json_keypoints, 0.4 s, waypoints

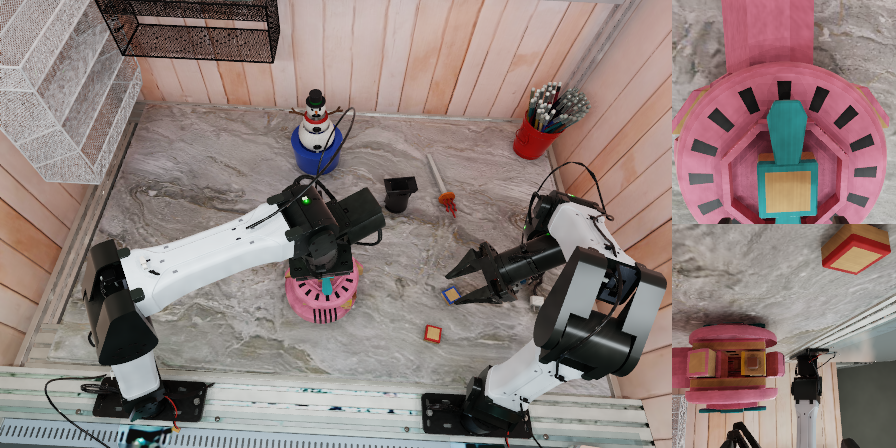R 203 -257 129, -19 77 -61, -98 -22 3, 47. L 220 -6 164, 22 -3 -97, 16 -98 7, 43. Camera -91 -30 853, 50 1 -86, 4 -100 2
{"right": {"points": [226.3, -349.4, 202.3, 235.9, -249.9, 128.0, 170.8, -264.4, 130.1]}, "left": {"points": [193.7, -2.1, 281.1, 225.4, -37.0, 166.4, 215.4, 25.0, 162.0]}}

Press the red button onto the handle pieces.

{"right": {"points": [246.6, -411.7, 231.6, 248.7, -335.2, 133.2, 204.9, -383.6, 117.6]}, "left": {"points": [187.0, -21.9, 308.0, 210.7, -56.7, 191.3, 208.9, 6.2, 189.1]}}
